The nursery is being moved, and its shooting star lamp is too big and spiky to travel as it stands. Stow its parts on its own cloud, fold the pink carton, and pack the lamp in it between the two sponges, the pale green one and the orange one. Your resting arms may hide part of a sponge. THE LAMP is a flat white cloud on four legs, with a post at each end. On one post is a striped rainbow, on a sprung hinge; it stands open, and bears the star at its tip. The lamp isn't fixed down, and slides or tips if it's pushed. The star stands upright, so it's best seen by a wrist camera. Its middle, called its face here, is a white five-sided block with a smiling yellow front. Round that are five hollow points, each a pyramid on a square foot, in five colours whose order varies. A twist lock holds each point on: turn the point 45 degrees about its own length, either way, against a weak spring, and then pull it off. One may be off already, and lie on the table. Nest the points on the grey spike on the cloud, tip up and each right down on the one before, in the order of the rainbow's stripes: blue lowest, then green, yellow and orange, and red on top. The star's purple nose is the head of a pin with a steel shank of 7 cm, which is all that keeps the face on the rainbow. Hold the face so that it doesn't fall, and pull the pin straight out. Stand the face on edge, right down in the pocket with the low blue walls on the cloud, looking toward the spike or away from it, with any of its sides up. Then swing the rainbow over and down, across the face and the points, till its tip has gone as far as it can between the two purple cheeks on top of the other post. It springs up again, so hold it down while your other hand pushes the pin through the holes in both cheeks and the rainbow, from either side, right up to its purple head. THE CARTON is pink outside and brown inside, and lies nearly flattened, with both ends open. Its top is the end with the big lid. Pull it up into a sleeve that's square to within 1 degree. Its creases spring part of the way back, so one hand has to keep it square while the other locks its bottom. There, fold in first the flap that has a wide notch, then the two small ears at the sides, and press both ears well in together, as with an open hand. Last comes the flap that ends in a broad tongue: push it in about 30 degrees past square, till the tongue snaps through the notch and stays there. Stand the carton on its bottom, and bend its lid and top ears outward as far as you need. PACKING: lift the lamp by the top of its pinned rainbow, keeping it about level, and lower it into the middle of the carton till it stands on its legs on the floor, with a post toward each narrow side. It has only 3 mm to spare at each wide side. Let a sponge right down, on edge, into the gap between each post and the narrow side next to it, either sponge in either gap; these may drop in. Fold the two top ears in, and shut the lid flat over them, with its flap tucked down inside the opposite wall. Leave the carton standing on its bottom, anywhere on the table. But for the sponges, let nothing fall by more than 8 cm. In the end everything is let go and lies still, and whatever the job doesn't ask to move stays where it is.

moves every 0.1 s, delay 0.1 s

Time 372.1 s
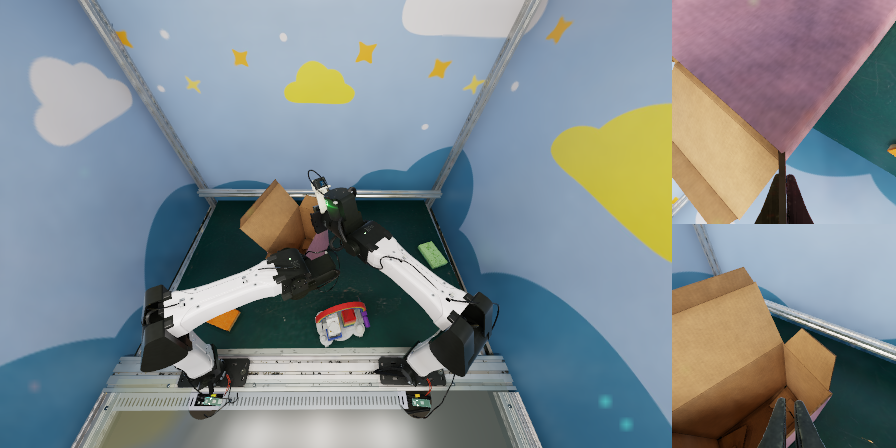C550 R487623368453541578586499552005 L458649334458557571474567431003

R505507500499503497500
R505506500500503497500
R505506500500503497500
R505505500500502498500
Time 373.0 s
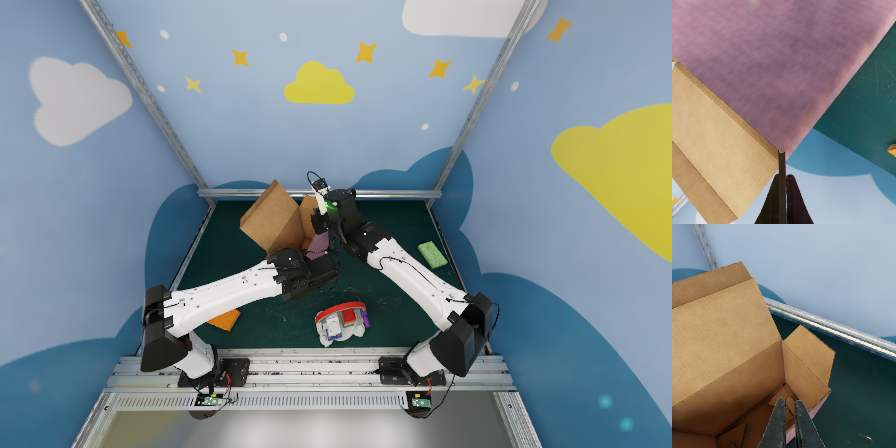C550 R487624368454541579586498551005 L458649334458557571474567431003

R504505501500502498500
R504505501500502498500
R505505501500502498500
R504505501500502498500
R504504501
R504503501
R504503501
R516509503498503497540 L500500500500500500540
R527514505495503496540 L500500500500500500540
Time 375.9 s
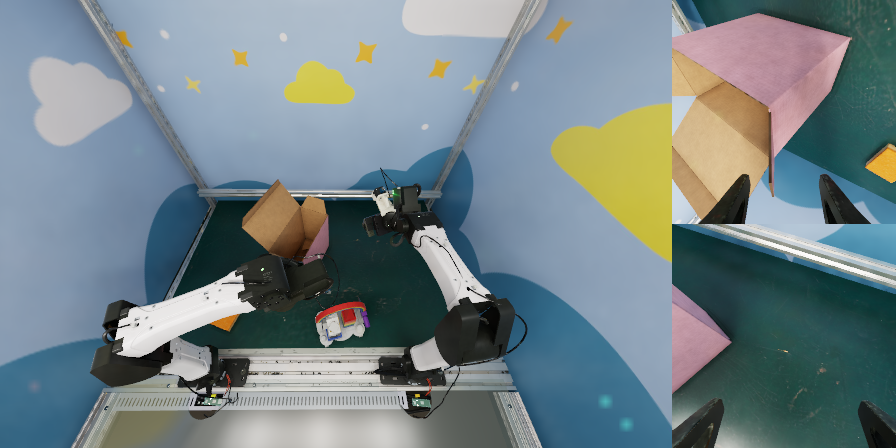C550 R542648376475574562592498540091 L468641320488575565476562425050

R524522502490498498500 L514479493499500484500
R525523501489498498500 L513482494499499485500
R532526504487498498500 L515480494500499483500
R526523503489499499500 L513481497501499485500
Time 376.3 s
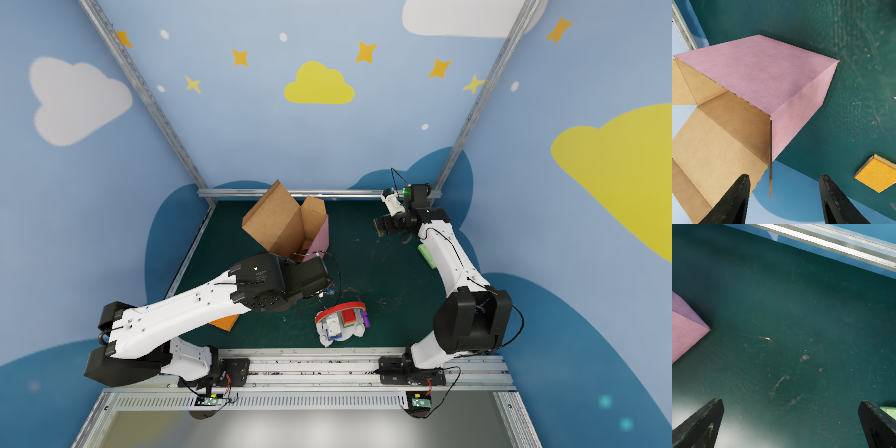C550 R552652378479579557592497538091 L471639318494578562481560422050

R526524501489498499500 L514481497501500485500
R526524500488498499500 L516479497501500484500
R532526503487498499500 L518477496501499481500
R526523501489499500500 L516478498502499483500
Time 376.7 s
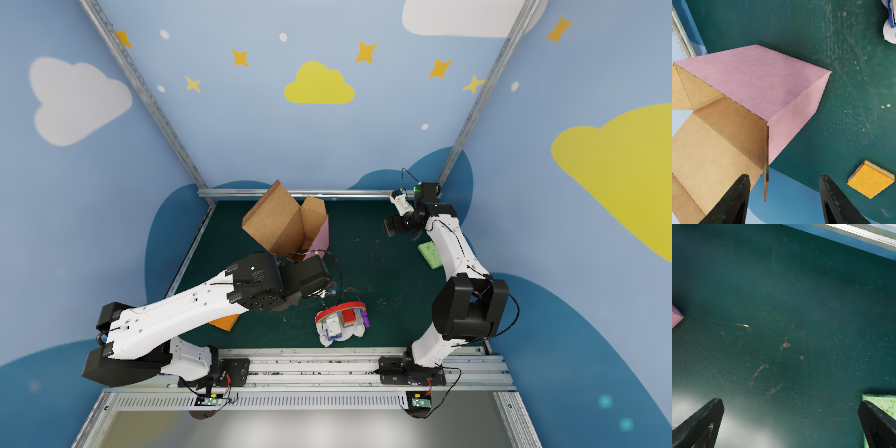C550 R564657380483584551593497537091 L474639316499581559485558420050

R525526498488499500500 L516479498502499483500
R526525498487499499500 L517478497502499482500
R533527501487499499500 L518476497502499480500
R526525499488499500500 L516476498503500481500
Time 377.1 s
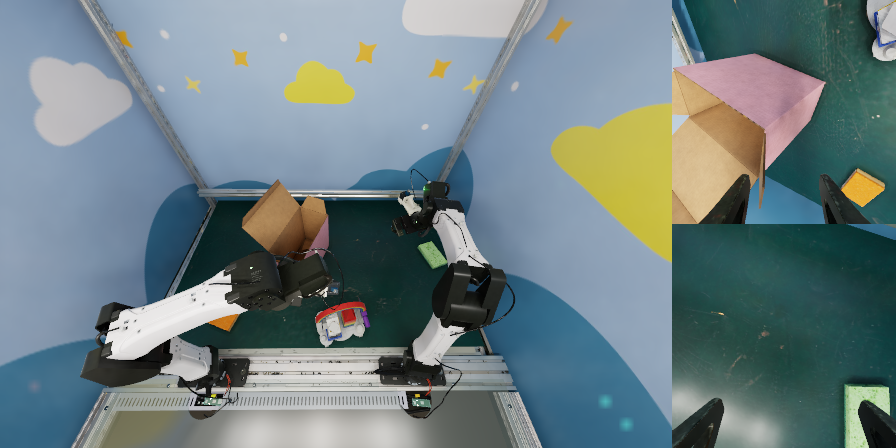C550 R573662382486588546593497536091 L476639315504583556489556418050

R527528496487500500500 L516475498502500481500
R528527496486499499500 L516475497502499481500
R536528499486500498500 L517476497501499480500
R528526496487500499500 L515477498502499482500
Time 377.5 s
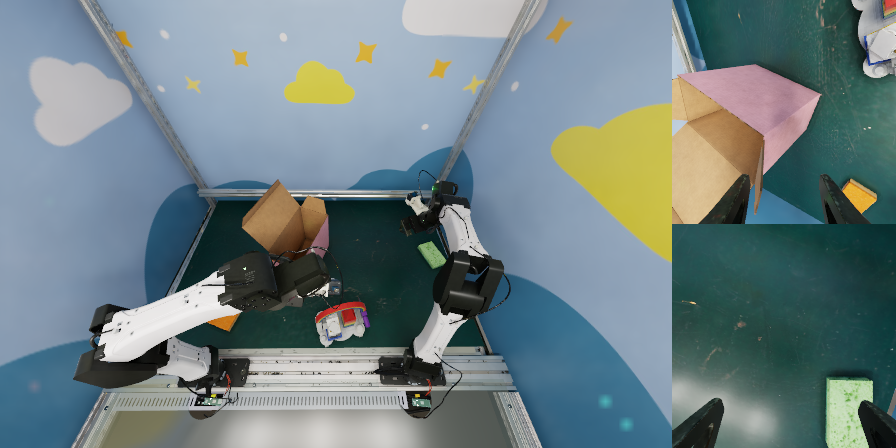C550 R581666384488590541593497536091 L478638314509583554493555417050

R529529493486501499500 L515476498502500481500
R529529492485500499500 L514477498502500481500
R536530496484501498500 L515478498501500480500
R528528492486501499500 L513480499502499483500
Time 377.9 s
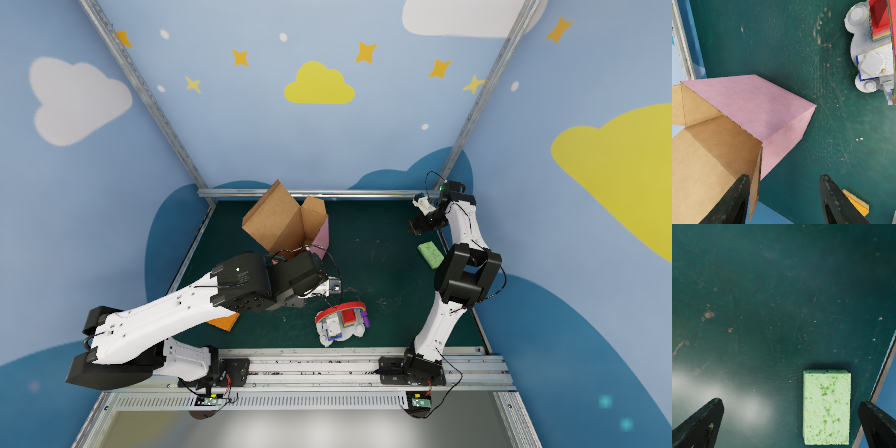C550 R594671387493594534594495534091 L480637312518583552498553415050

R529531489484501500500 L515480499501499482500
R529531488484501500500 L516480498501499481500
R528528493485500500500 L515480499501499481500
R518527487486500501500 L516480495498500476500
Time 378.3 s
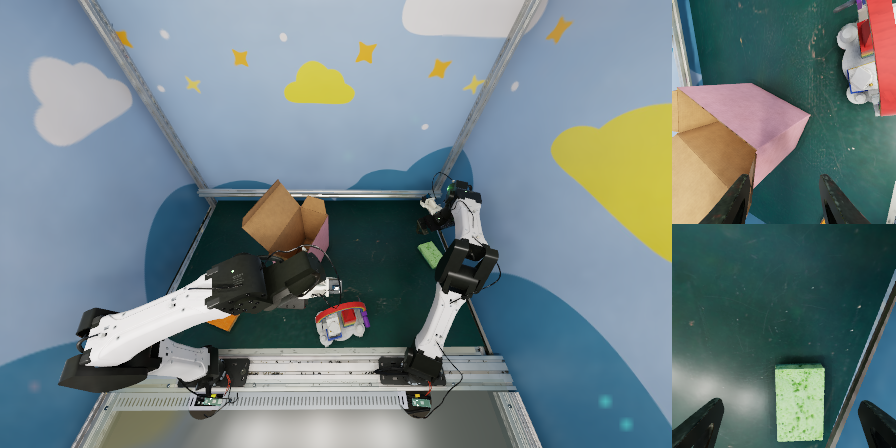C550 R604675389497596528594494532091 L482637310524584549502550414050

R506523483487500502500 L518480493496500470500
R498517483489499503500 L519481491493500466500
R497514487491499503500 L523479491493499463500
R497514489492500503500 L528478491492500462500
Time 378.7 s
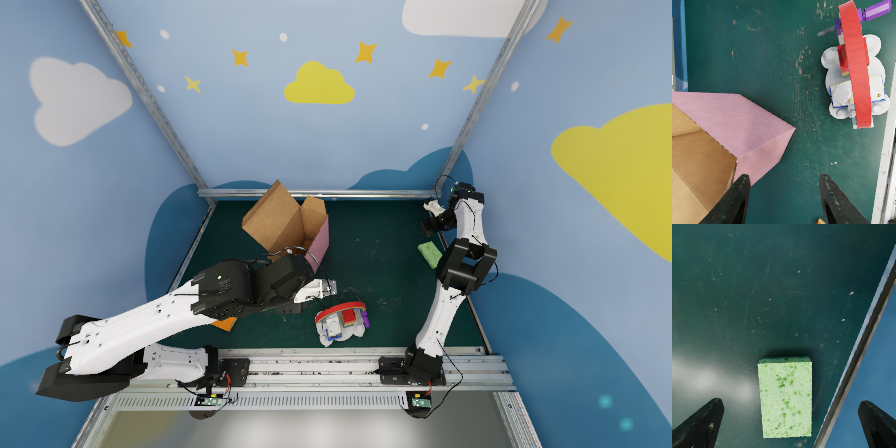C550 R605676387497597525594495532091 L483640306540582541512539409050

R497515490493500503500 L531479492492500462500
R497515490492500503500 L534481492492500461500
R497515490492500503500 L536481492492500460500
R497515490492500503500 L536484491492500462500
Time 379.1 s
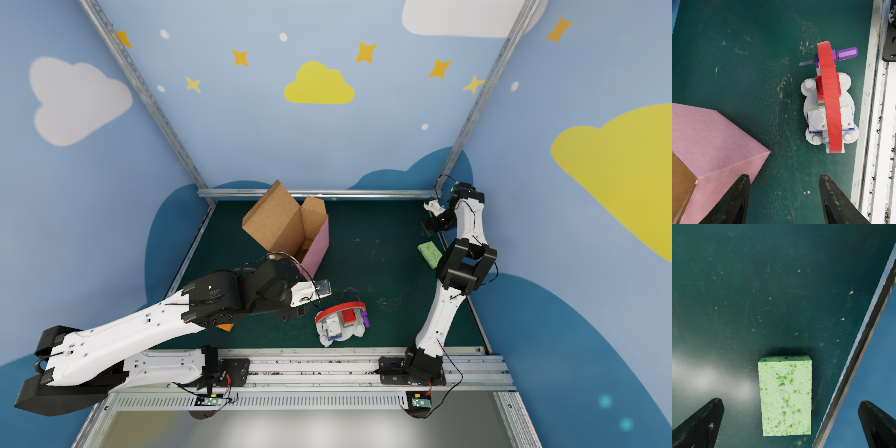C550 R605676387497597525594494532091 L486646302555577532520525405050

R497516490493500504500 L535482492494500465500
R497516490493500504500 L532478494496500468500
R496515491493500503500 L530474496497500471500
R496514492494500503500 L527471497499500474500
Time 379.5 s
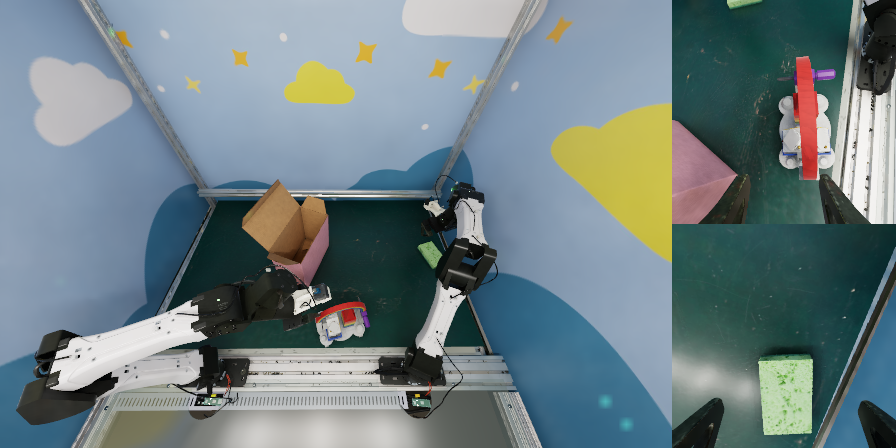C550 R605677386497597524594495532091 L491653299567570525526510404050

R496514492494500503500 L524469498500500476500
R497514492494500503500 L521470499502500478500
R497514492494500503500 L519470499502501480500
R497514492494500503500 L519470498502501481500
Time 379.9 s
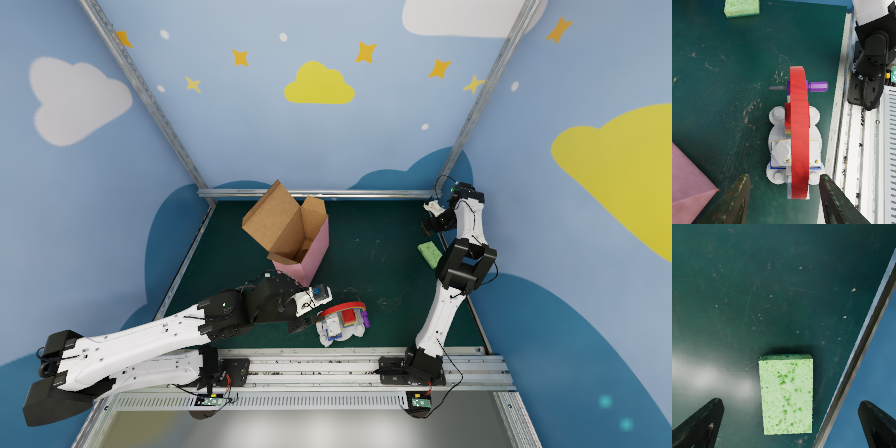C550 R605677386497597524594495532091 L493655298572566523528504404050

R497514492494500503500 L519470498502501481500
R496514492494500503500 L518471498503501482500
R497512493494500503500 L516470499504501483500
R497508495496500502500 L515467500505501484500
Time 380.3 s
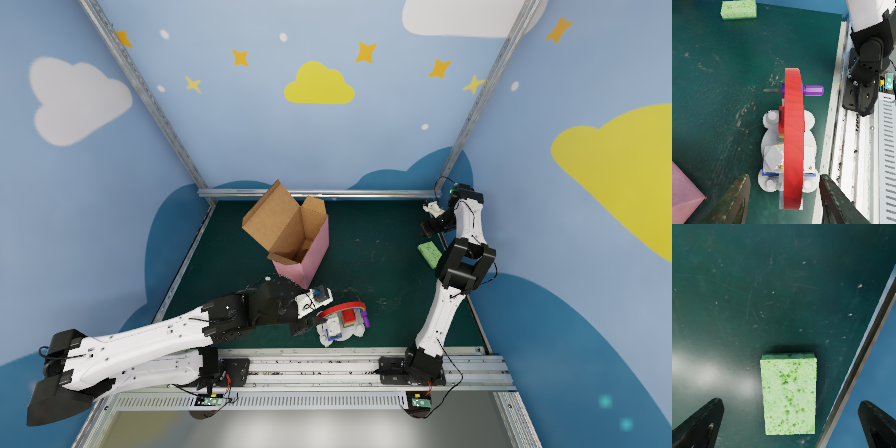C550 R605679385495598520595498533091 L495657297574563522528500404050

R498504496 L514464501505501485500
R498501498 L513464501505501485500
R499500498 L512465501505501486500
R499500498 L512465501505501486500
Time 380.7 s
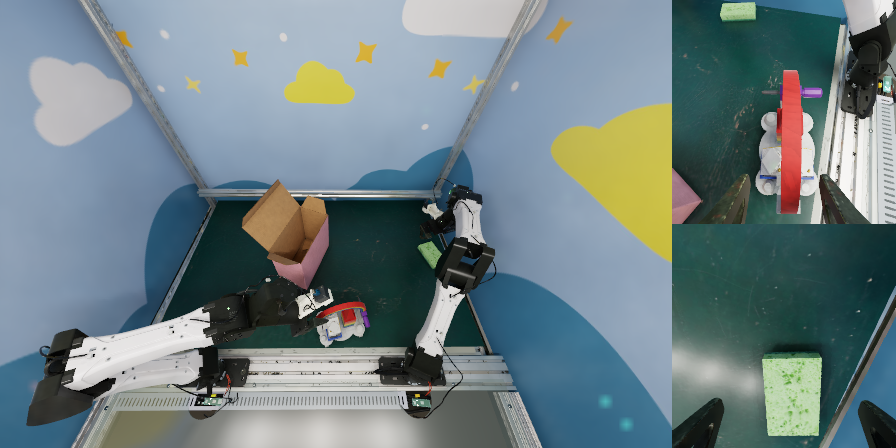C550 R604680385495598519595498533091 L495657297575562522529499404050

R499500498 L512466501505501486500
R499500498 L512466501506501486500
R499500498 L512466501506501486500
R499500498 L511466501506501487500
R499500498 L511467502505501487500
L511467502505501487500
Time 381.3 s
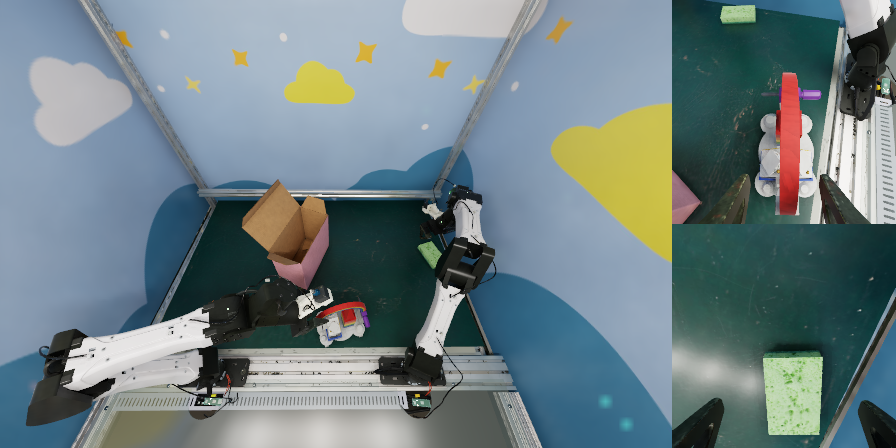C550 R604680385495598519595499533091 L495656297575562522528499404050

L511467502505501487500
L511467502505501487500
L511467502506501487500
L510469502505501488500
L509475502504501490500
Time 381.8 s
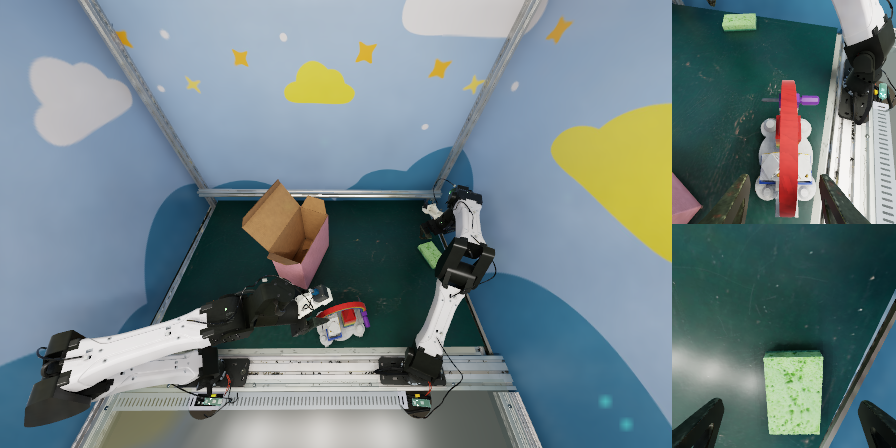C550 R604680384495598518595499533091 L496653297578558522528499404050

L509480502503501492500
L508482502503501493500
L508482502503500493500
L508482503503500493500
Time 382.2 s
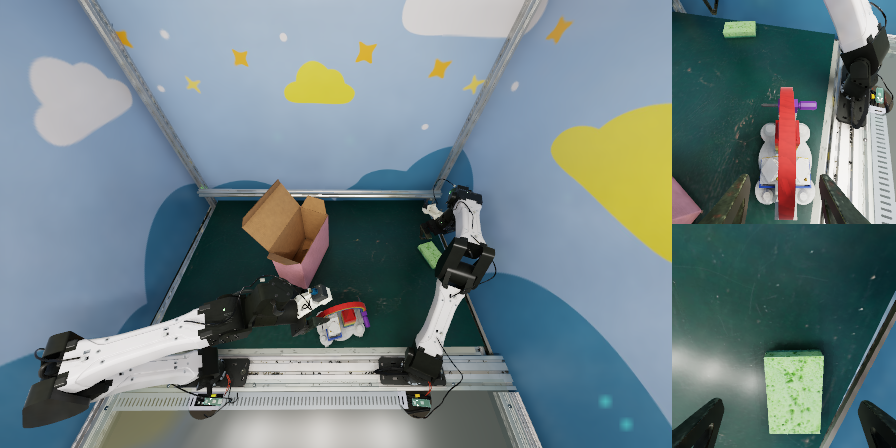C550 R604680384495598518595499533091 L496653297579557522528499404050

L508482503504500493500
L507482503504500493500
L507483503503500493500
L507483503503500494500
L507483502503500494500
R501509499496499499500 L514488504504500494500
R502517498491499498500 L522493506504500493500
R504529497487499496500 L529497508504500493500
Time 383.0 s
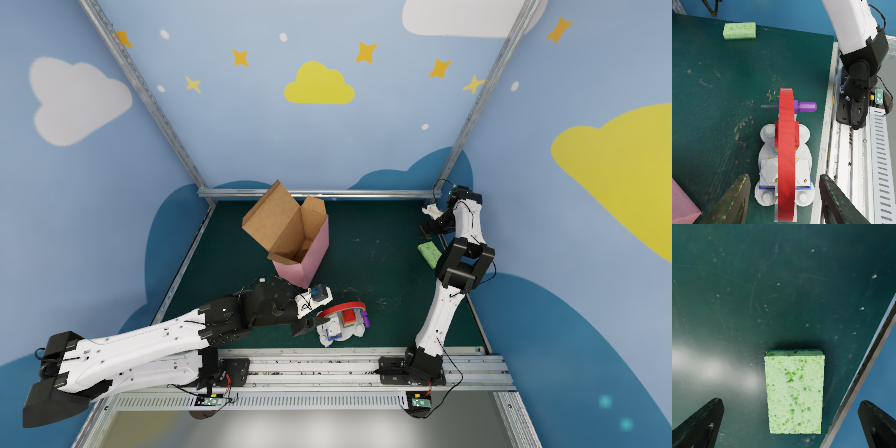C550 R604681385495598517595500533091 L498653297580557522527499404050

R505537494484499494500 L530499509504500494500
R503530491485499495500 L523494508504499493500
R501524493490499496500 L522491508504499492500
R501517495494499496500 L522489508505499492500
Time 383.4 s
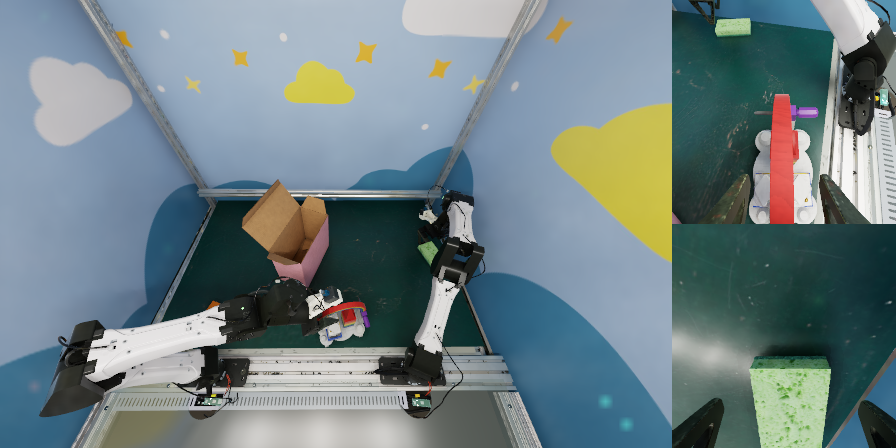C550 R606692384497600503594502534091 L504657298580557521526499403050

R501516496496499497500 L523492508504499493500
R501513498498499497500 L519492507504499494500
R501512500499499497500 L515486507504498493500
R501511501499499497500 L512482506504498493500
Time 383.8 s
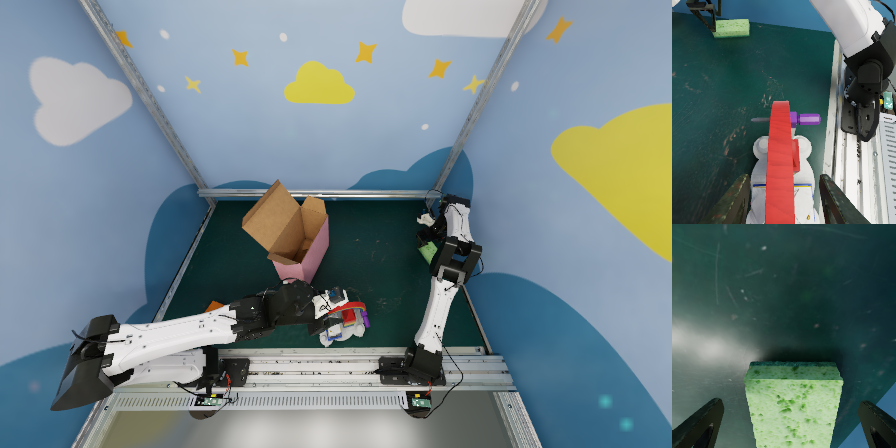C550 R606697382497600500594502533091 L506660298579557521526499403050

R501508502500499497500 L511482506504499493500
R501508502501499497500 L510483506504499493500
R500511500 L510483506504499493500
R500508501 L509483505504499494500
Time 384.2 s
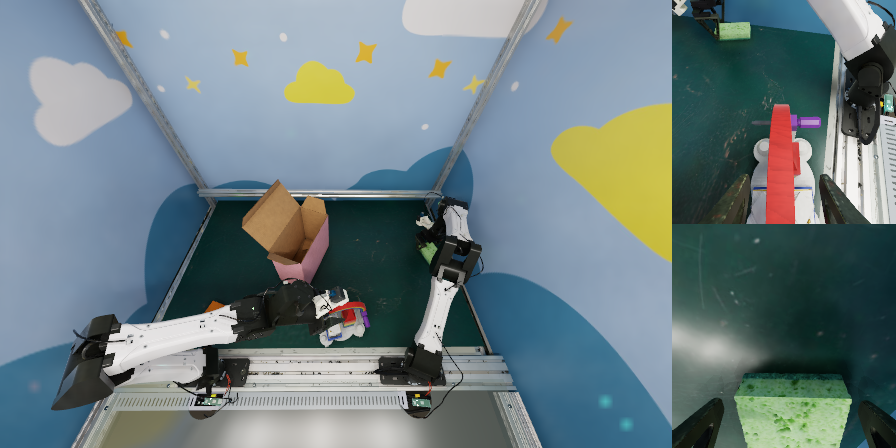C550 R606701382497600499594503533091 L507659298580556521526499403050

R501501504502499497500 L509484505504499494500
R501498504502499497500 L509485505503499494500
R500498502 L509485505503499494500
R500497501 L509485505503499494500
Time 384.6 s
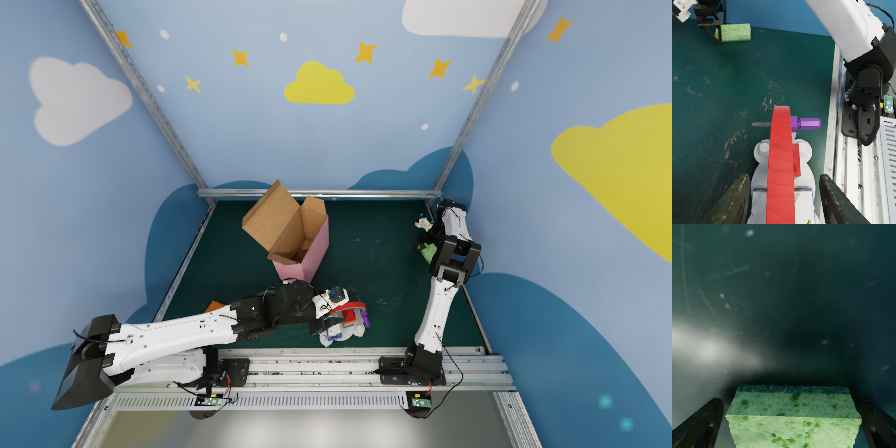C550 R606702383498600500594502534091 L507659298580556521526499403050

R500497501 L509485505504499494500
R500497501 L509485505504499494500
R500497501 L507486505503499495500
R499497500 L507488504503499496500
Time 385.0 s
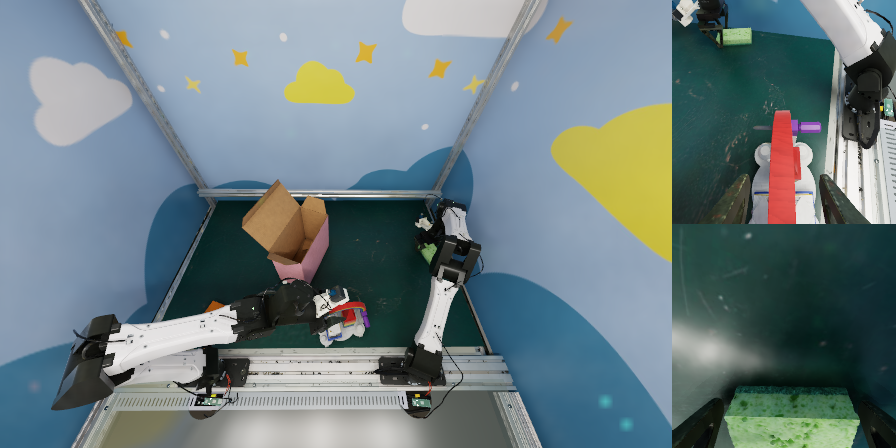C550 R606702383498600500594501534091 L508658299581554522526499404050

R499497500 L506489504503499496500
R499497499 L506489504503499496500
R499497499 L506489504502499496500
R499497499 L506489503502499497500
R499497499 L506489503502499497500
R499497499 L506489503502499497500
R499497500 L506489503502499497500
R499497500 L506489503502499497500
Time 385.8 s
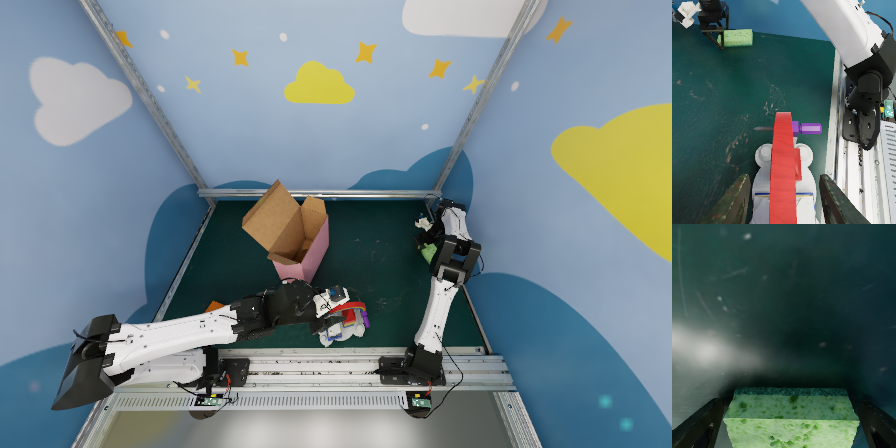C550 R606702383500600500594500534091 L508658299581554522527499404050

R499497500 L506490503502500497500
R500497500 L506490503502500497500
R500497499 L505491503502500497500
R500497499 L504492503502500497500
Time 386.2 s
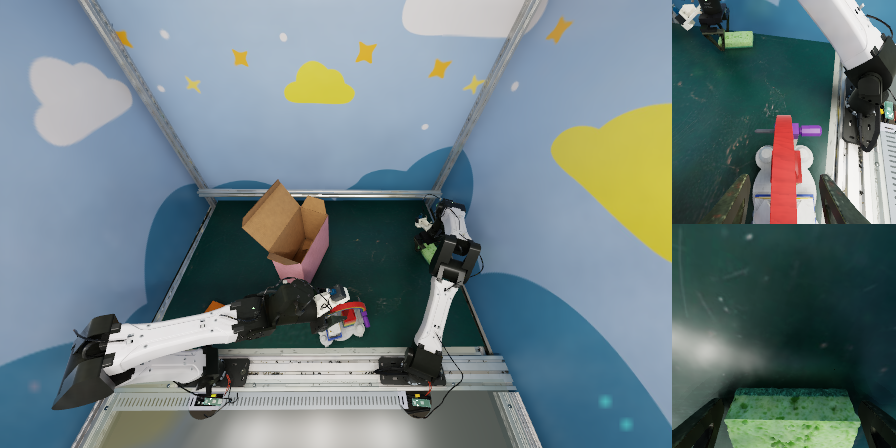C550 R606702383500600500594500534091 L508657299581554522527500404050

R500497499 L504492502502500497500
R500497499 L504492502502500497500
R500497499 L504492502502500497500
R500497499 L504492502502500497500
R500497500 L504492503502500497500
